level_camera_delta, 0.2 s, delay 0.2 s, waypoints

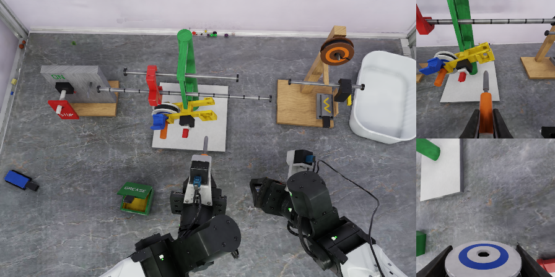R 132 745 146, -38 74 55, 85 51 -9, 63. L -11 639 158, 9 36 93, 100 -1 -10, 14. Camera 817, 0 94 33, 100 0 0

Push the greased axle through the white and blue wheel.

R480455525513500563493 L508504534502497500486
